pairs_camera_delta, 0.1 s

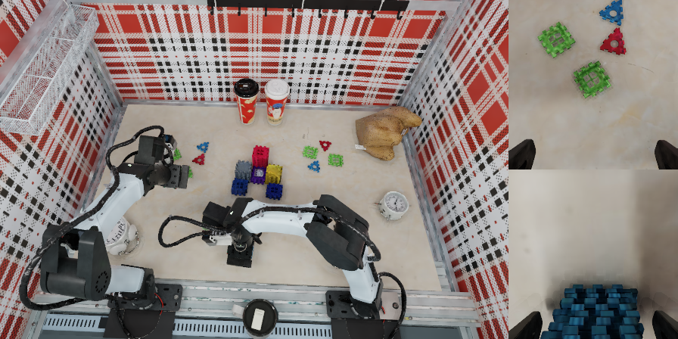R -33 242 941, 0 55 84, 14 -83 54, 87. L -255 13 970, 8 -1 100, 99 13 -8, 92. Camera 942, 0 -55 -84

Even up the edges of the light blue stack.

R: position x=+3 y=+4 z=+6 rotation rx=+0.2 ry=+0.3 rz=-0.2 grip=+1 | L: position x=+0 y=+0 z=+0
